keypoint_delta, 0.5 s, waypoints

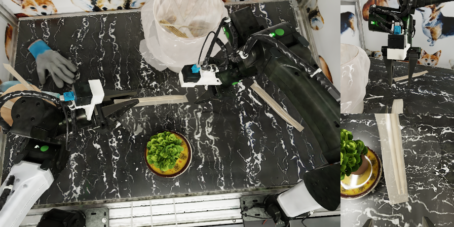R 67 549 195, -63 76 -17, -22 3 97, 45. L -89 458 150, 94 1 33, 33 -1 -94, 18. Camera 746, -1 97 24, 100 1 0

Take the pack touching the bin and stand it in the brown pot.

R575492478498512532528515526 L436473472474533561478537523
